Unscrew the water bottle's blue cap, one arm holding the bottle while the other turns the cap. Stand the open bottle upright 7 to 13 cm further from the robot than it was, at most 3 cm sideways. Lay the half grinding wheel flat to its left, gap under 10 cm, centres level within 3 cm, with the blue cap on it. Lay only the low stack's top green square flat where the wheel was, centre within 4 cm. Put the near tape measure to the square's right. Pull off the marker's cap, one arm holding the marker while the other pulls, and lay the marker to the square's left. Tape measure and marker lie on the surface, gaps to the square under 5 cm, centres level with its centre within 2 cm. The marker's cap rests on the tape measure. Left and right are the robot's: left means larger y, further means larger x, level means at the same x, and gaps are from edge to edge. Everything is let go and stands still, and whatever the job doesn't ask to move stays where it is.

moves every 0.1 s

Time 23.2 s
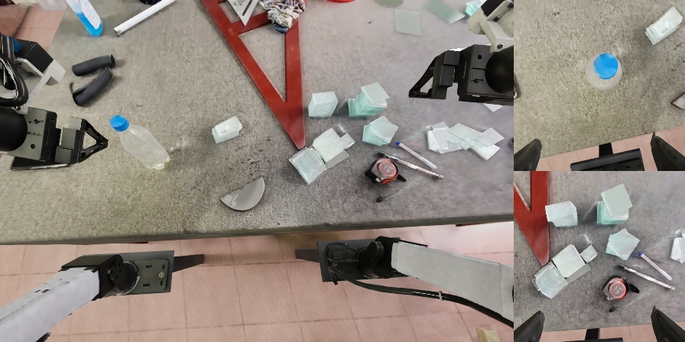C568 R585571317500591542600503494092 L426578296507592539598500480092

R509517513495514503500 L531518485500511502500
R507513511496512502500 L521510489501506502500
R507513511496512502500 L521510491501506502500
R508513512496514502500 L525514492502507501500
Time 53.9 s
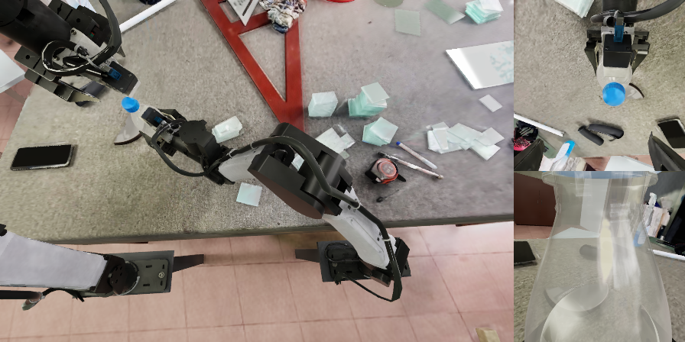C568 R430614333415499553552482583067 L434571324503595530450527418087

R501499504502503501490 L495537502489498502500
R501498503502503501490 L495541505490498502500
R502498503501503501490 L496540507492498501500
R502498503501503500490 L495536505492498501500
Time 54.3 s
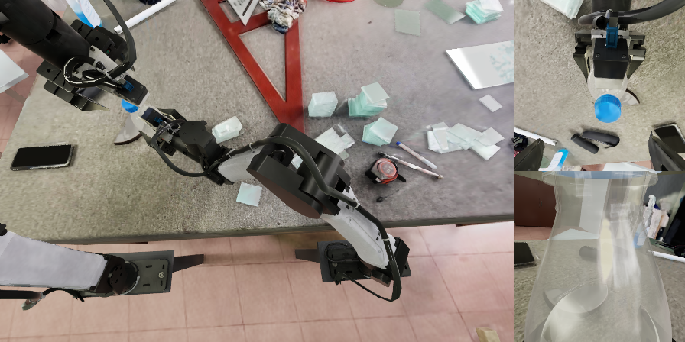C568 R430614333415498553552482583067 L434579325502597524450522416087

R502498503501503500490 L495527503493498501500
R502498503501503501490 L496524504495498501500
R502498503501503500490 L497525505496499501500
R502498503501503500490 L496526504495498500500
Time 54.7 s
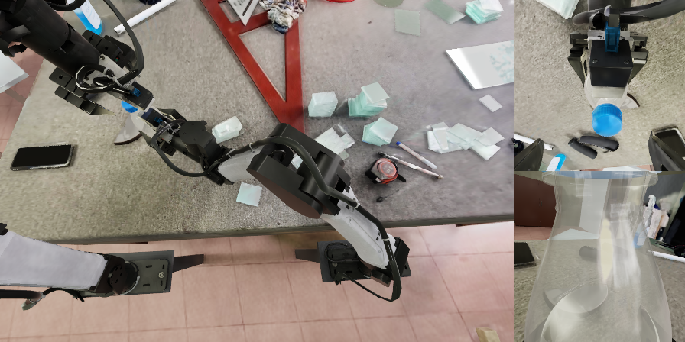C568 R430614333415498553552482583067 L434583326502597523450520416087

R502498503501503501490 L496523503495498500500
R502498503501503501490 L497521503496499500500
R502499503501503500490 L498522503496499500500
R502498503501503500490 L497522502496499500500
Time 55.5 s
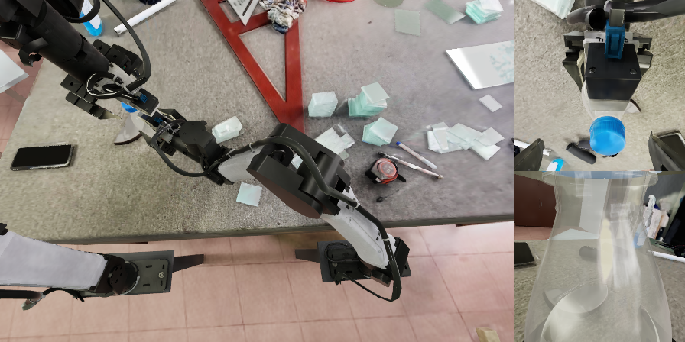C568 R430614333415498553553482583067 L434588327501598522450520416087

R502498503501503500490 L497512501497499500500
R502499502 L497512500497499500500
R501499502 L497512500497499500500
R501499502 L497512500497499500500
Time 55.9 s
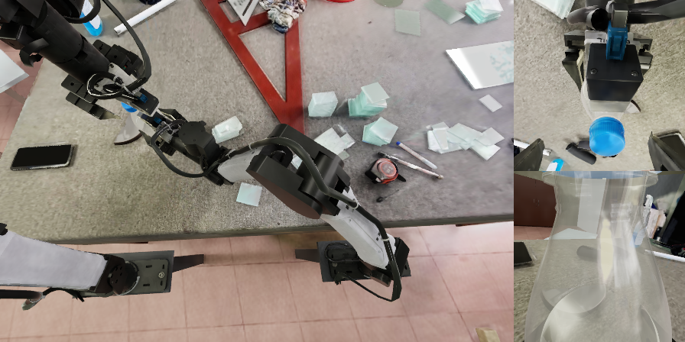C568 R430614333416498555554481582067 L434588327501598522450519416087

R501499501 L497512501497499500500
R501498501 L497512501497499500500
L498510501497499500500
L498510501497499500500
L498509501
L498509501
L498510501
L498509501
L498509501
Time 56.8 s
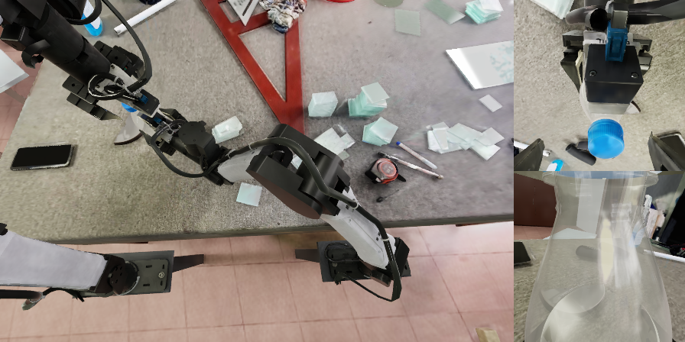C568 R430614334417498555554481582067 L434588327501598521450519416087

L498509501
L498509501
L498510501
L498509501
L498507500
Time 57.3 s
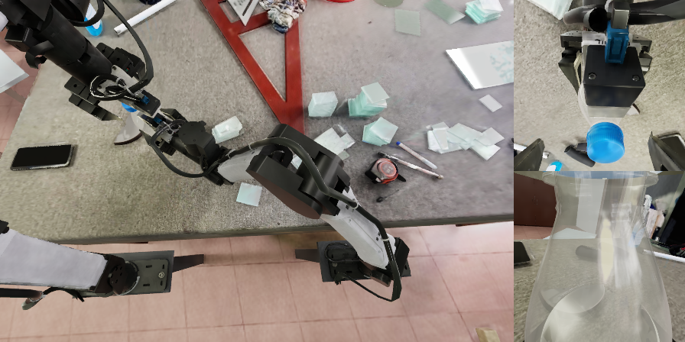C568 R430614334417498555555481582067 L434589327501598520450518415087

L498505500
L498505500
L498505500
L495504499499498499500
L493504497499497499500
L494503497499497499460
L497501498500498499460
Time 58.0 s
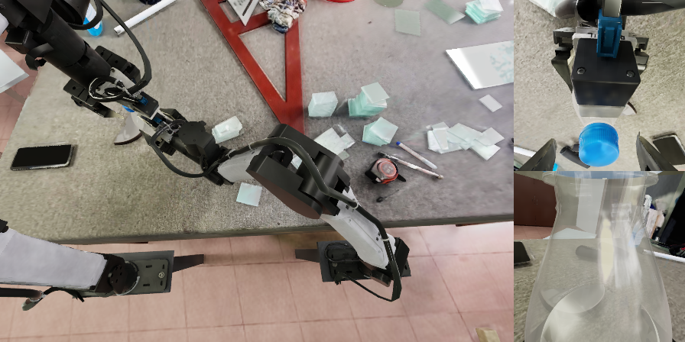C568 R430614334417498555555481582067 L433590326501598519451517414057

L499499499500499499460
L499499499500499499460
L499499499501499499464
L499499500501499499469
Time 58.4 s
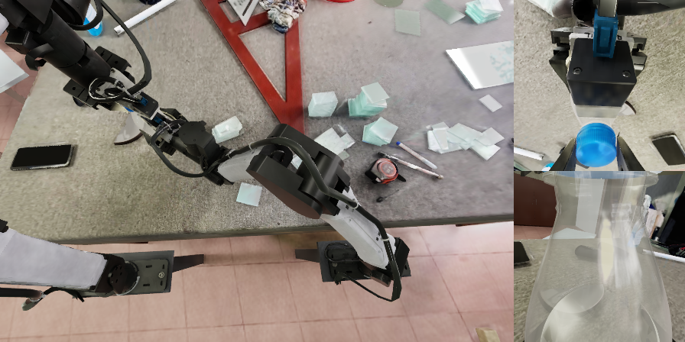C568 R430614334417498556555481581067 L432591326501598518451516414032

L499499500501499498469
L499498500501499498469
L499498500500477494490
L499498500500454489490
L499498500500434485490
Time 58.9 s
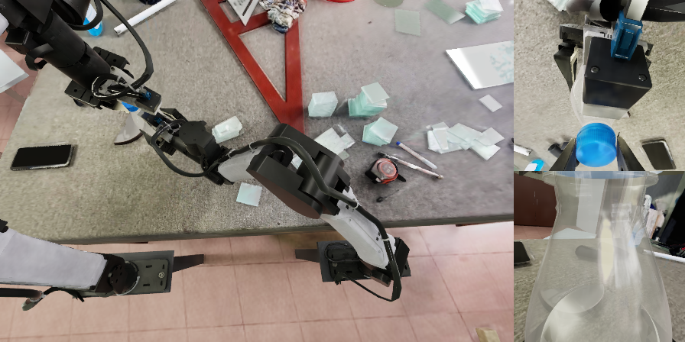C568 R430614334417498555554481582067 L432591326501598518469518406032

L500498500500423483490
L500498500499418482490
L499498500499417482490
R499500498 L499498501499417482490
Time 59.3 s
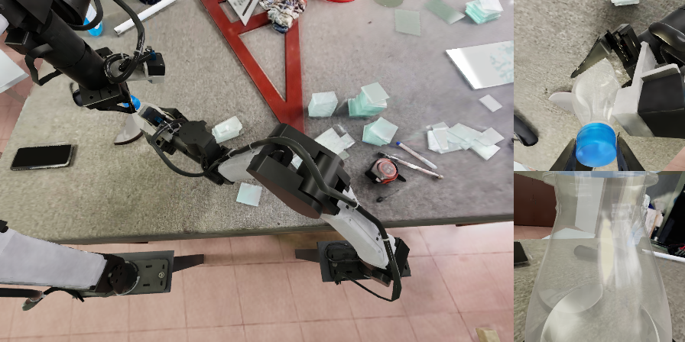C568 R431614334417498556555481581067 L433591326502598518545515412032

R499500498 L499498501499417483490
R499500498 L498498502499417483490
R499500498 L498498503499417483490
R499500498 L498500503499417483490
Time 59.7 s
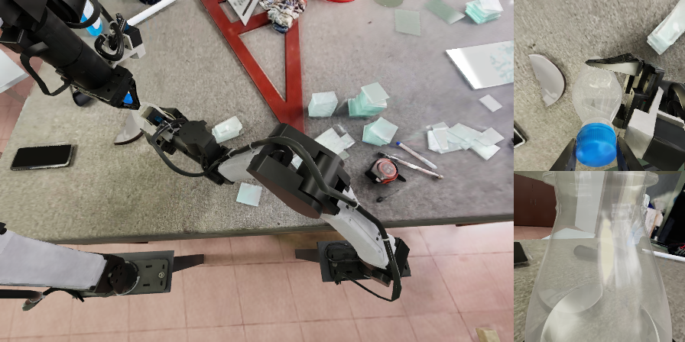C568 R431614334417498556555481581067 L434589325504598519595502468032

R499500498 L497502503498416483490
R499499498 L496503503497416483490
R499500498 L496503503497416484490
L495503504497416484490
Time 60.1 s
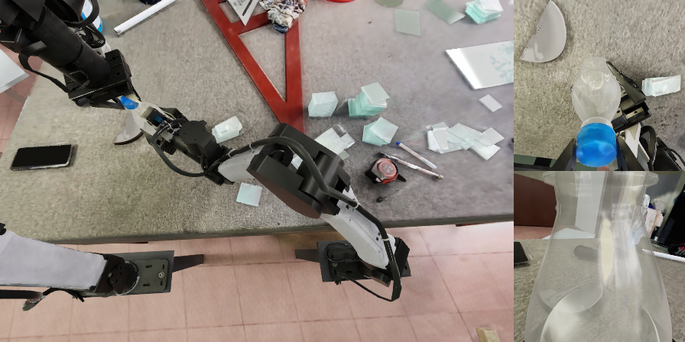C568 R431614334417498556555481581067 L434589325505598520589486544032

L495504504497416484490
L494504503496416484490
L493504503496415484490
L493505503496415485490
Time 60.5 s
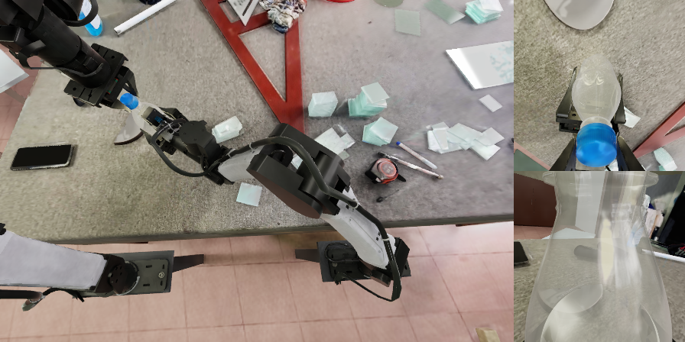C568 R431614334417498556555481581067 L435589326506598520529479593032

L493505502496415485490
L493495500497438490490
L492486498498461495490
L492477498499479498490
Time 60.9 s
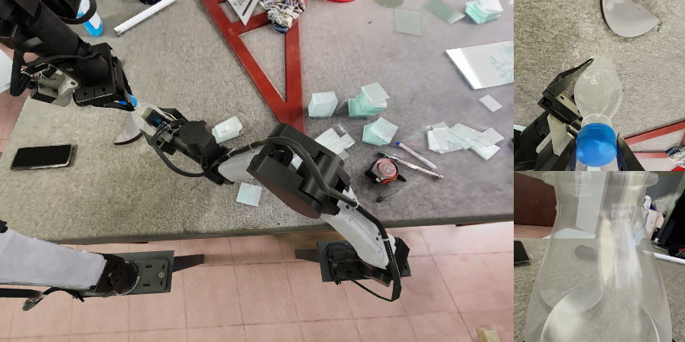C568 R431614334417498555554479581067 L434587325504598519472483595032

L493472498501489500490
L494480502502493501490
L495489504502495501490
L495496504501496501490
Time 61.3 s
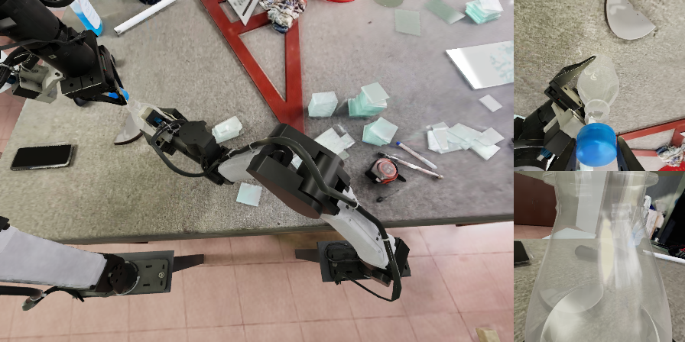C568 R431614334417498555555480581067 L434582324504598520467483593032

L495497503501497501490
L495496503501497501490
L495496503501497501490
L496496503501497501490
L496496503501497502490
L496496503501497501490
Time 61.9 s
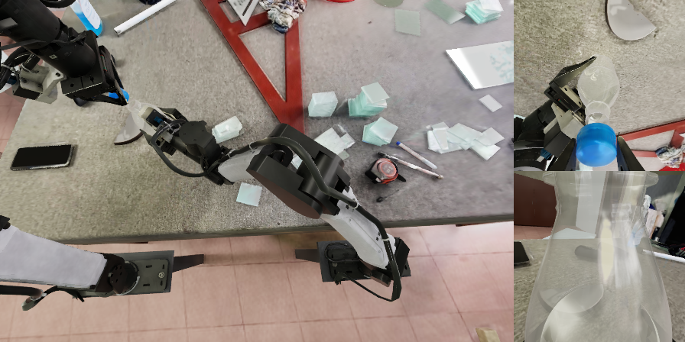C568 R431614334417498556555481581067 L434582324504598519467483593032

L496496503
L496496503
L496496503
L496496503
L496497502
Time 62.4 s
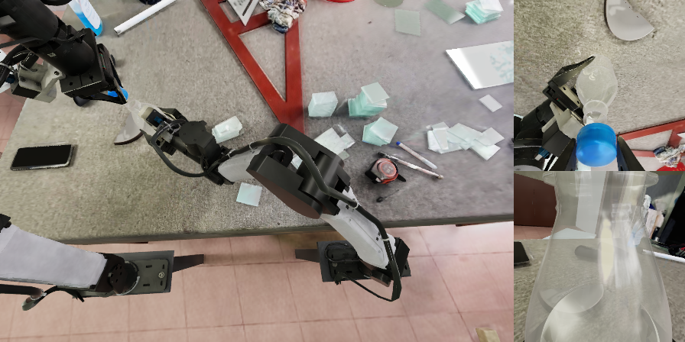C568 R431614334417498556555481581067 L433582325504598520466483592032

L497498501
L498499501
hold
hold
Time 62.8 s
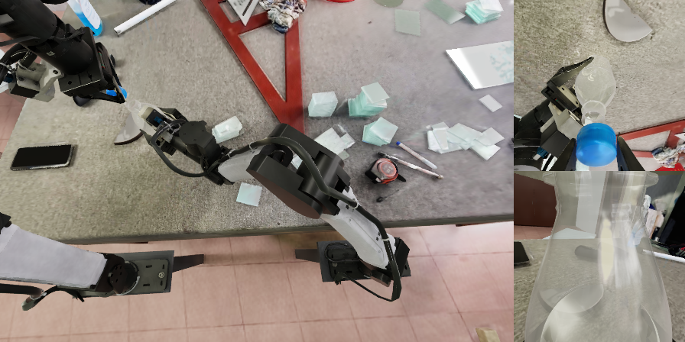C568 R431614334417498556555481581067 L433581325503598520465482592032

hold
hold
L486500504501503502490
L474501508502506503490
R500501502498500501490 L464504512502510504490
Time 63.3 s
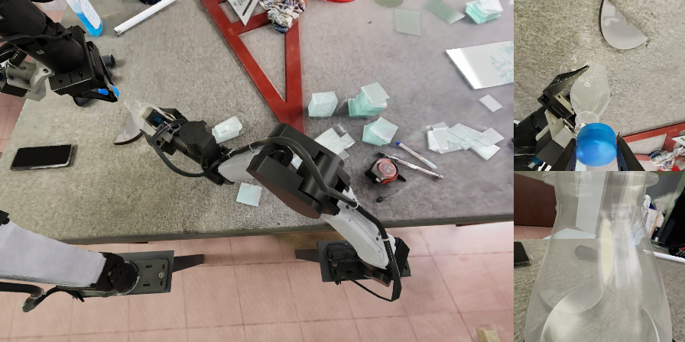C568 R431614334417498556555481581067 L427582326502598520464482592032

R500502504496500501490 L462506515502514504490
R500503505493500501490 L462507517502517504490
R500503505494500501490 L475505513502516503490
R500504507492500500490 L482512513501517502490
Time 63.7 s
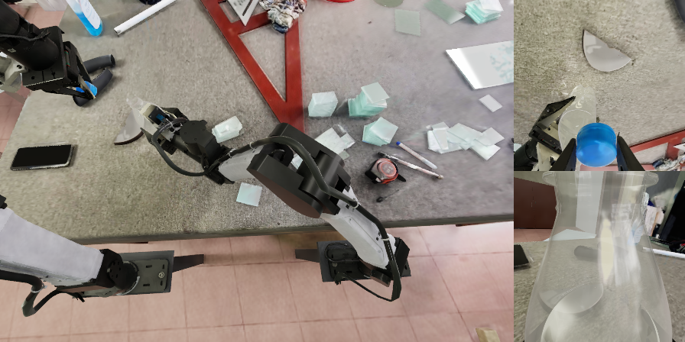C568 R431614335417498556556486582067 L414584330499598520474480595032

R499506508490500500490 L484519515500519502490
R499507509488499500490 L480528517498520501490
R499506507491499500490 L486524511497516500490
R499507505492499499490 L495530508496516500490
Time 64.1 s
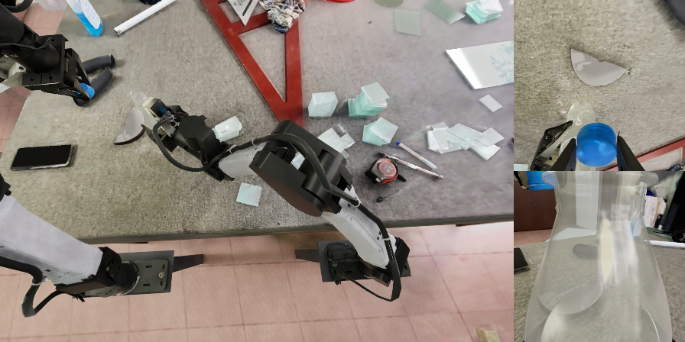C568 R431615337418502557557494582067 L407591335499598518487482597032

R498507504493499499490 L502534508496516500490
R498507504493498499490 L503545506492516499490
R498507503495498499490 L504541502491513498490
R498507502496498498490 L505543502491513499490
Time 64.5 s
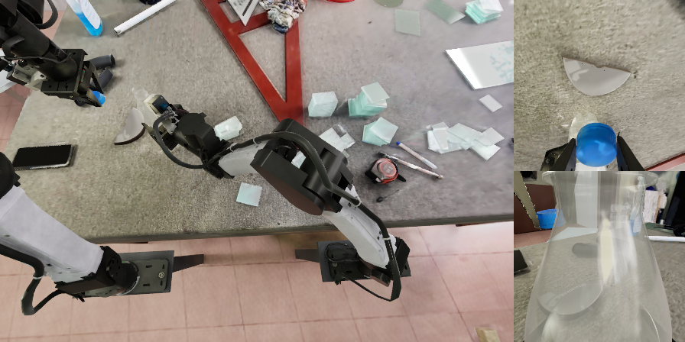C568 R432615338418504557557499582067 L406601338500599513498487599032

R498507501497498498490 L505543503492513499490
R498506500498498498490 L505548503491514500490
R498506500498498498490 L505542500491512500490
R498507500498499497526 L505542498491511500490
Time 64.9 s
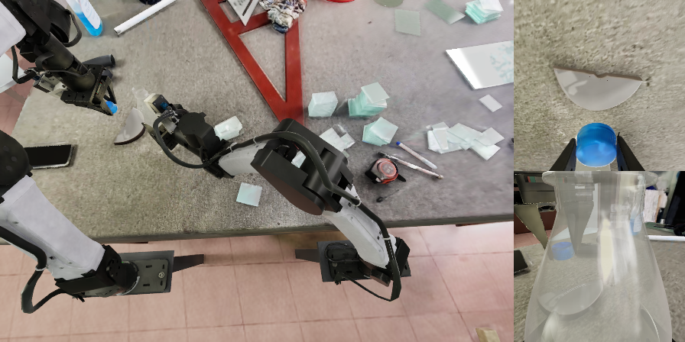C568 R432615338418504557557499582071 L406613340501600507507493600032

R498506500498499497527 L505542500492512501490
R498505501499499498517 L505545500492512501490
R509499494 L507547497493510500490
R520496486 L507545495495508500490
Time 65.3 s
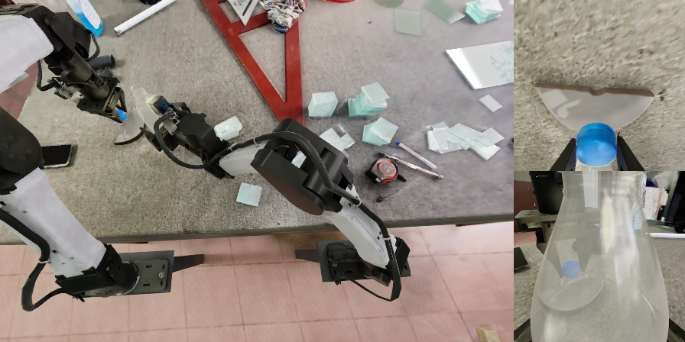C568 R433617337418506557557499582091 L405625342500600502514498599032

R531493480498499498500 L507534493496506500490
R535482479 L508525492496505500490
R536475480499500501500 L508520493496504500490
R527480486 L508516494497504500490
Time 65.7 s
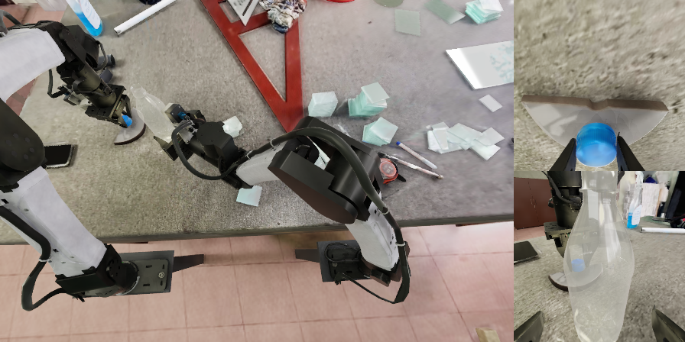C568 R444614330418508556556500583091 L405630342500600502515498599032

R530487491495504500500 L507515493497504500490
R537493494490508499500 L507513493497504500490
R542492495488510499500 L507511493497504500490
R545488498487513499500 L507510494497504500490
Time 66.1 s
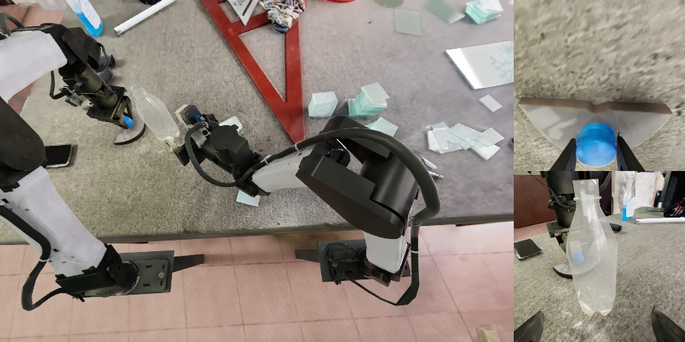C568 R454612325421514559560506580091 L405631341500600501515499599032

R548490501486514499500 L507510494497504499490
R545492502487514500500 L507510494497504499490
R546493502486515500500 L507510494497504499490
R547496501485515499500 L508510494497504499490
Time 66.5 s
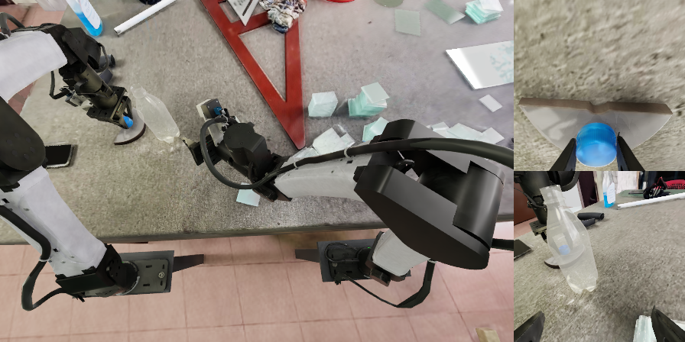C568 R468610323429526565570516570091 L405631341500600501516499599032

R545495501486514499500 L507510494497504499490
R546493501487515500500 L507509495497503499490
R547495499486515500500 L506508495498503500490
R545496499487514500500 L506507495498502500490
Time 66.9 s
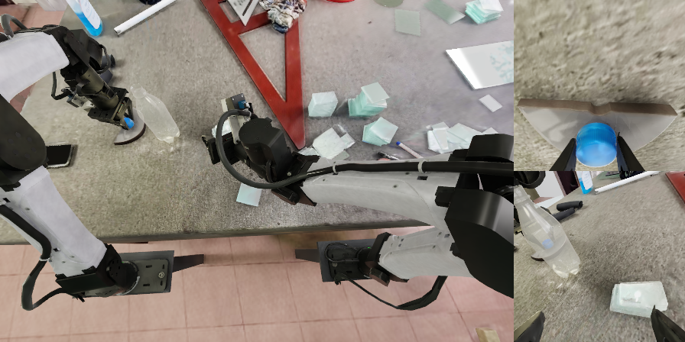C568 R482608322438537569579524557091 L405632341500600500517500599032

R545496500487514500500 L506507495
R547497499487515499500 L506506496
R545499498487514499500 L505506496
R545498498487514500500 L505505496
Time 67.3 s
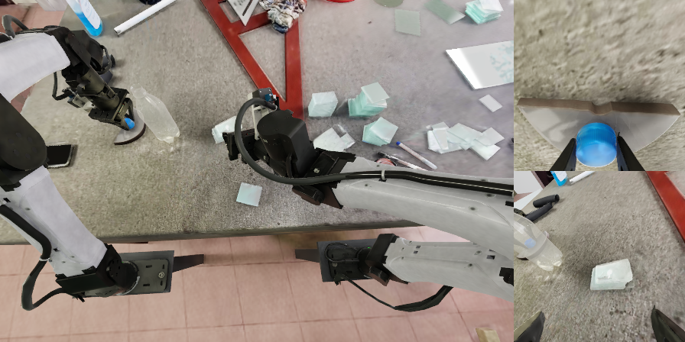C568 R495606320448549570586530542091 L406632341500600500517500599032

R546501497486514500500 L505505496
R543502496488513499500 L505505496
R543503495487513500500 L505505496
R545505494486513499500 L505505496
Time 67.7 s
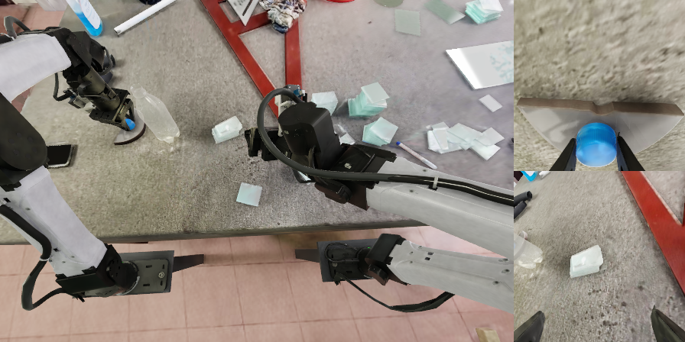C568 R510606318459560569591533525091 L406633340500600499517501599032

R541505495487512499500 L504504498
R539503495487511500500 L502502499
R540503494486511500500
R536499495488510501500
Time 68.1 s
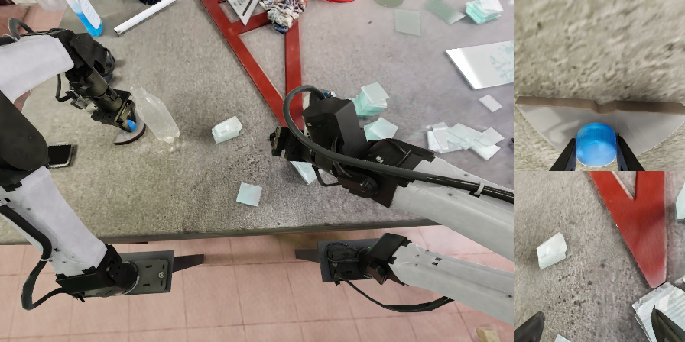C568 R525609315471572563594532506091 L407634340500600499518501598032

R534495497489510502500
R535495497488510502500
R533494498489510502500
R532494498489510502500
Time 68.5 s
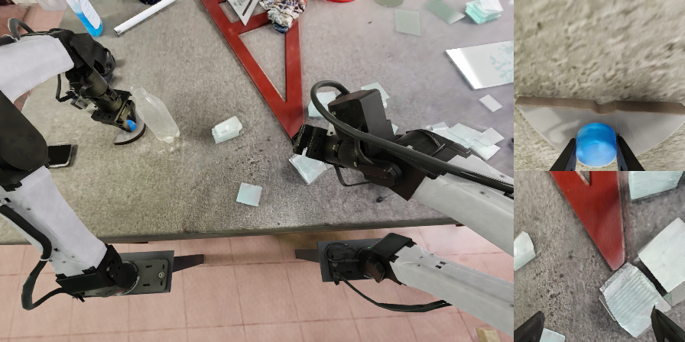C568 R538611313480581555594531488091 L407634340500600499518501598032

R533495497489510502500
R532495497490509501500
R533495497490508501500
R535496497489508501500
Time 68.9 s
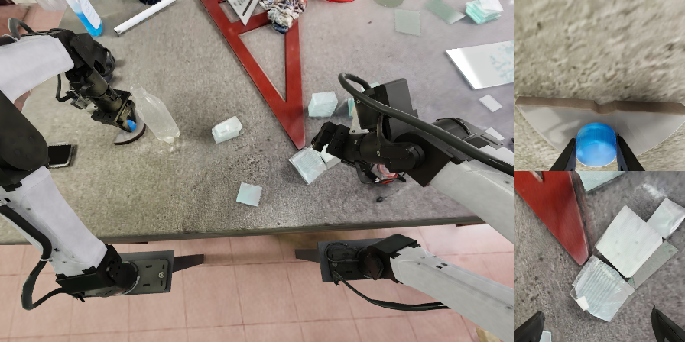C568 R551612311488589544591528470091 L407634340500600499518501598032

R533496498490507500500
R533499497489506500500
R535502496487506499500
R533503496487505499500
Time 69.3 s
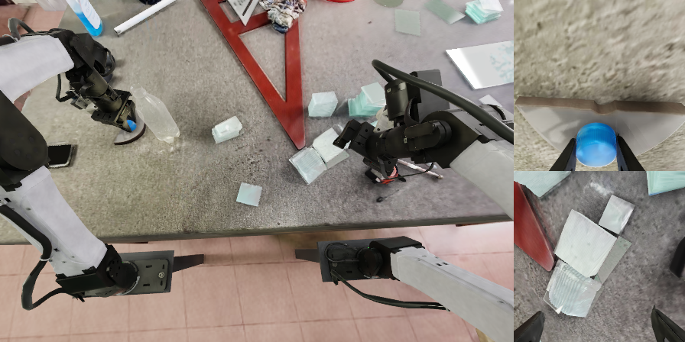C568 R563613308493593535587523456091 L407634340500600499518501598032

R533503497487505499500
R536503497487506499500
R534503497488505499500
R534507497488505499500
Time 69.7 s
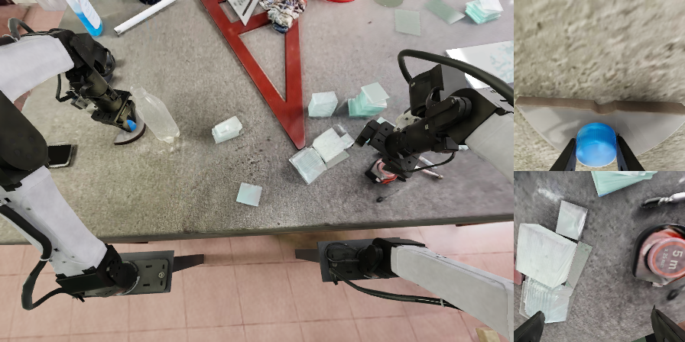C568 R576615306498598520580514442091 L407634340500600499518501598032

R532508497488505499500
R529509496488504499500
R522507497491502499500
R518506498492501500500
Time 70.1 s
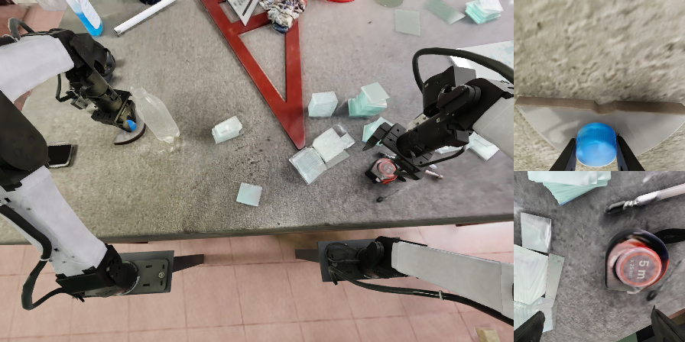C568 R585618305498600510575508434091 L407634340500600499518501598032

R517505498493501499500
R516505498493501499500
R514504498494501499500
R513503498494500499500
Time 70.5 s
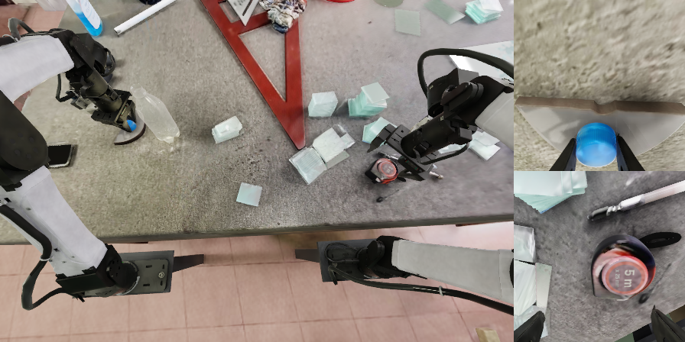C568 R588620304498600505573505431091 L407634340500600499518501598032

R512503498494500498500
R511503498495500498500
R511503497495500498500
R510502498495500499500
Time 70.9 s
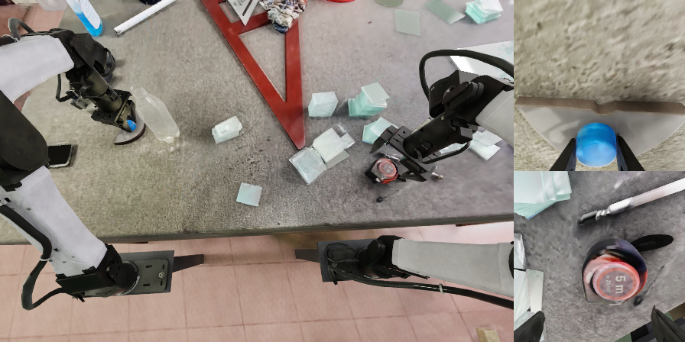C568 R591621304499600502571502429091 L407634340500600499518501598032

R508501498496499499500
R506500499497498499500
R505499499497498499500
R505499499497498499500
R504499499497498499500
R504499499497498499500
R504499499497498500500
R504499499497498500500
R504499499497498500500
R504500499497498500500
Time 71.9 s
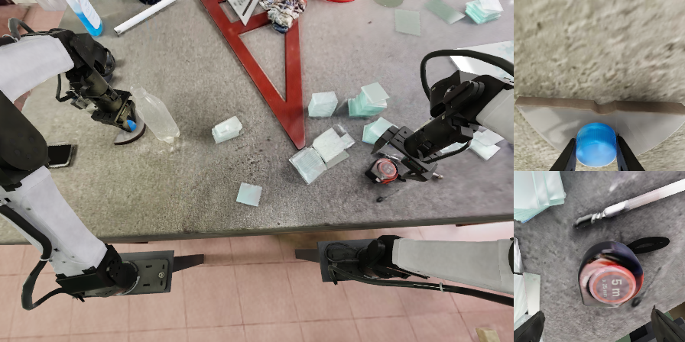C568 R592622304499600501570501429091 L407634340500600499518501598032

R504499499497498500500
R503500499
R502499499
R502500499
R502500499
R502500499
R502499499
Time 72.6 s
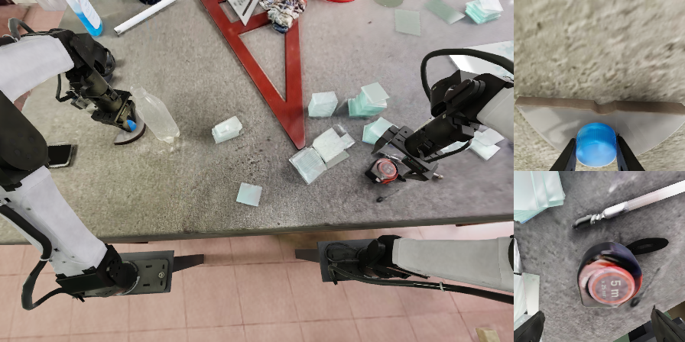C568 R592622304499600500571501429091 L407634340500600499518501598032

R502499499
R502500500
R502500499
R502500499
R502500499
R502500499
R502500499
R502500499
hold
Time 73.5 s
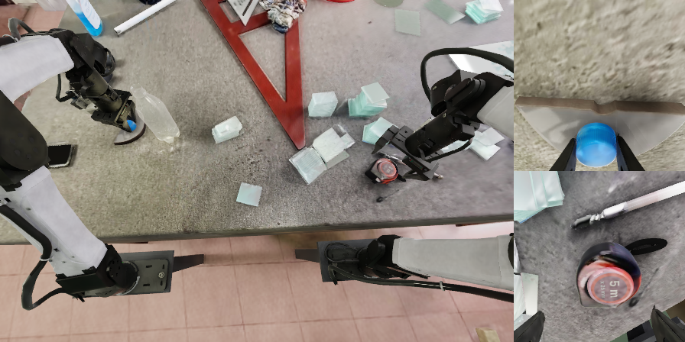C568 R592622304499600499571500430091 L407634340500600499518501598032

hold
hold
hold
hold
L501500499500501499539
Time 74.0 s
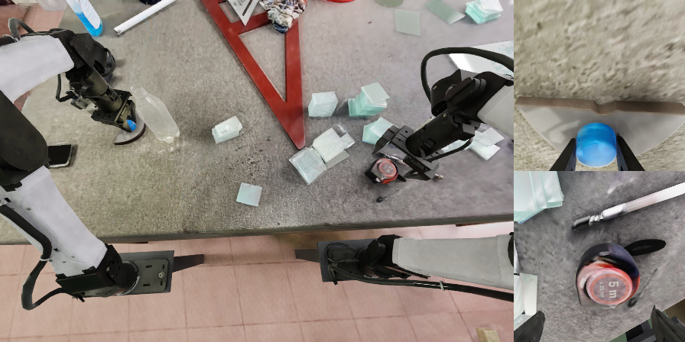C568 R593622304499600499572500430091 L406634340500600498518502598035

L501500499500501499539
L501500501501501499530
L500500500500500500500
L500500500
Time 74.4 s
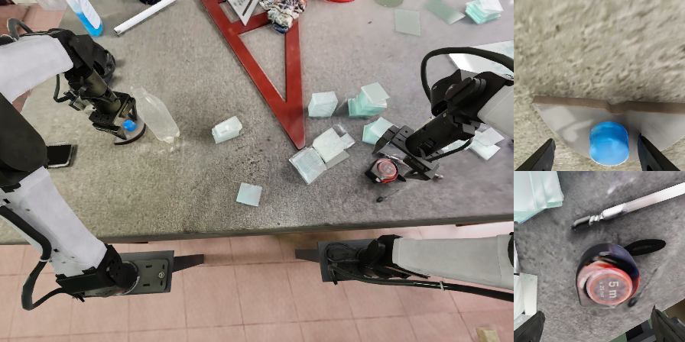C568 R593622304499600499572500430091 L406633337498600495518505598068

L500499500
hold
R504506499500497500500 L500486502
R507512499500495500500 L500474502
R506512497499495500500 L500472505
R503518495499495500500 L499468512505500501500
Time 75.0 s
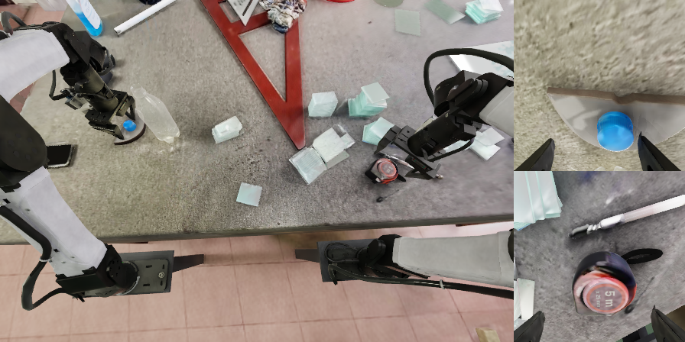C568 R595623305500600500574500432091 L406630336499600492518508598069

R500522493498496500500 L499467511505500501500
R498524490497497501500 L499467511505500501500
R497523489496498501500 L498468511505500501500
R498518490497499501500 L498474510505499501500
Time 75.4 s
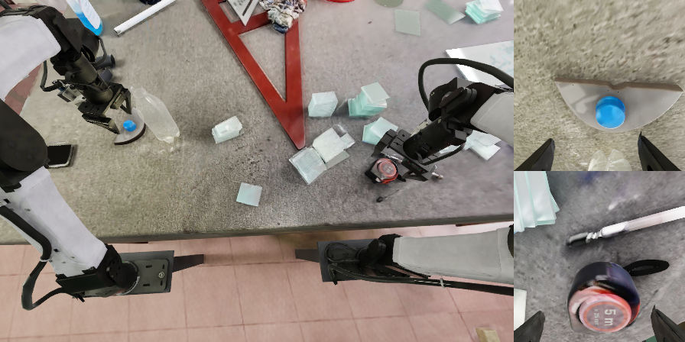C568 R596627305500600501575500434091 L406624337498600493519507598069

R497516491497499501500 L498480509505499501500
R497516491 L499485507504499500500
R497518491 L499485506504500500500
R496518490497500501500 L499485506504500500500
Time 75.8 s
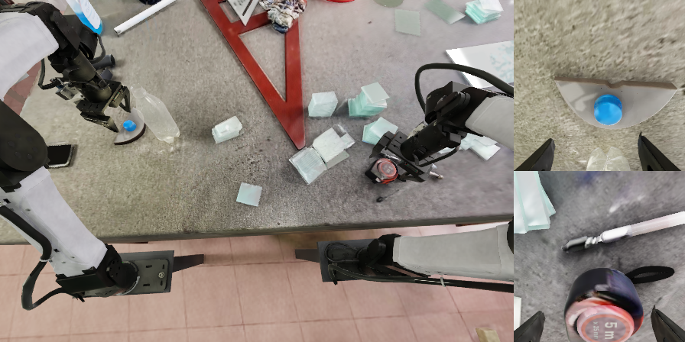C568 R596630306500600501576500434091 L406623337498600493519507598069

R496518490497500501500 L499485506504499500500
R496516490497500501500 L499485506504499500500
R496513490497500501500 L499485506504499500500
R496510490497500501500 L498486506504499500500
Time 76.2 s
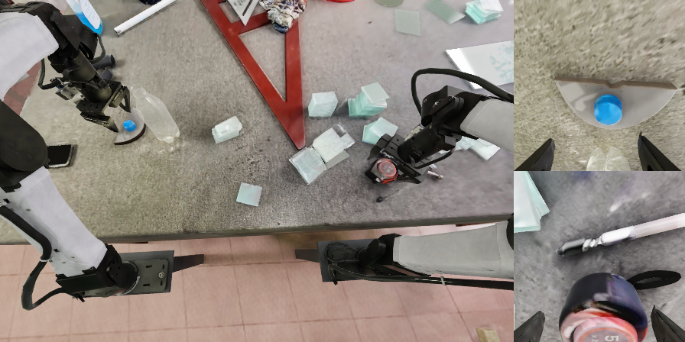C568 R596632305500600500576500434091 L406623337498600493519507598069

R497509491 L499485506504499500500
R497509491 L499487506503499500500
R497509491 L499488505503499500500
R497509491 L499490506503500500500
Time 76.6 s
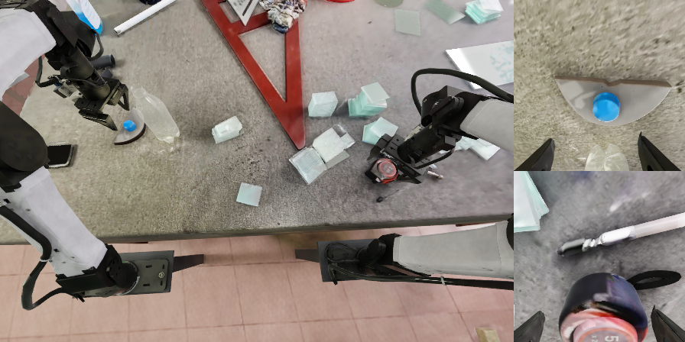C568 R596633305500600500576500434091 L406622338498600494519506598069

R497509491 L499492505
R497507492 L499492505
R498503496 L499492504
R499501498 L499492504
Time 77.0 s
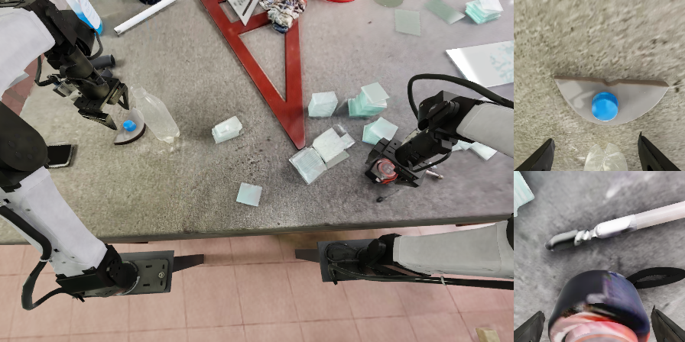C568 R595634303499600498576499434091 L406621338498600495519506598069

L499493503
L499494503
L499494503
L499494503
L499494502
L499495502
L499495502
L499495502
L499495502
L499495502
L499495502
